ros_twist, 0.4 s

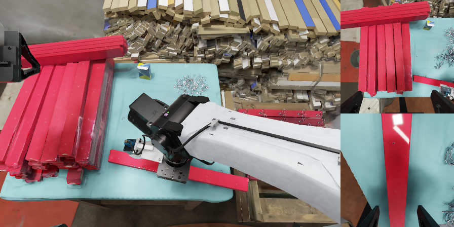R 191 -5 59, 2 1 -100, 98 -21 1, 54. L 273 272 324, 48 1 -88, 1 -100 0, 95. Camera 56 5 569, 48 1 -88, 1 -100 0

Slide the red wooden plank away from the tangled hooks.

right_twist: {linear: {x: 0.002, y: 0.001, z: 0.000}, angular: {x: 0.00, y: -0.01, z: 0.00}}
right_gripper: {position: 0.054}
left_twist: {linear: {x: 0.000, y: 0.000, z: 0.000}, angular: {x: 0.00, y: 0.00, z: 0.00}}
left_gripper: {position: 0.095}
